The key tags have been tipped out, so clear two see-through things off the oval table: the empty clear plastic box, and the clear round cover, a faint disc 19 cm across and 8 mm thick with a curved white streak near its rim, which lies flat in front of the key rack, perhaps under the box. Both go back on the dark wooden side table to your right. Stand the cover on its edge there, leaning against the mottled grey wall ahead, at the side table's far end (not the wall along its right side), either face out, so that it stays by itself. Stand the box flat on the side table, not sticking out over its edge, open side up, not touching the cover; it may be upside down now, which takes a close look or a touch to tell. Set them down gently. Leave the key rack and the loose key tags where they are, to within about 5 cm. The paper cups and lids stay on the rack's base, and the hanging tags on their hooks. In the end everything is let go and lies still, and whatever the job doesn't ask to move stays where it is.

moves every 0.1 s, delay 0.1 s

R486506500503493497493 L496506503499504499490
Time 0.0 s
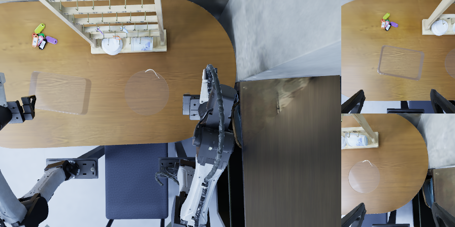C591 R521703261499588547600501500093 L383703260500589546600499503093

R471513499507486494493 L491513505498507497490
R450522498512477490485 L487522509497513495480
R439521499518470487488 L483528512497518493485
R435520503522468485482 L484531514499522491476
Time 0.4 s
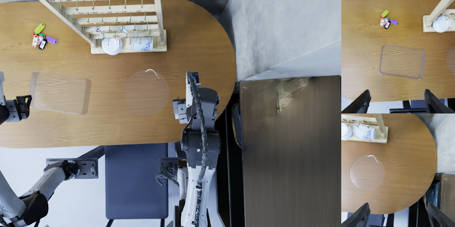C591 R506712258493586550597495522076 L378709261505591542600496497070

R436519508524468485488 L485531514501525490484
R436519512525468485482 L486530513504526489476
R435519513526468486488 L487529513506527488484
R434517513527468486482 L488530511508526487475
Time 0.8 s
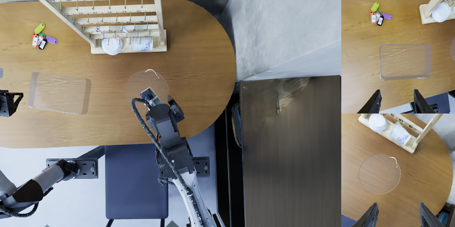C591 R486722256484580558582478553056 L371719265520591537597487481043

R432515513528468487488 L488530510510525487483
R430513513528468488482 L489531508512524486477
R428514513527467489488 L489530508513523486485
R426516511527466489482 L490530507515522485483
